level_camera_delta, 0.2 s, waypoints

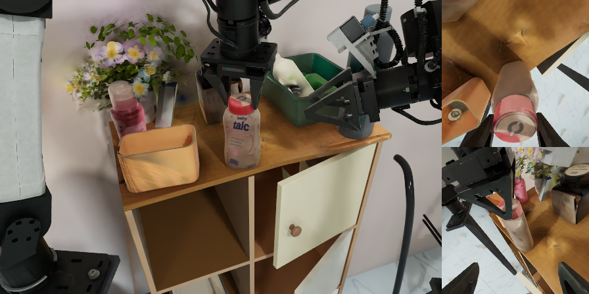R 133 293 493, -93 31 20, 29 24 93, 86. L 17 287 511, 2 100 8, 94 1 -35, 45. Camera 428, -4 60 80, 100 6 0

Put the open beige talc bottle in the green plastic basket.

R500500500500500500501 L501468500500500499455
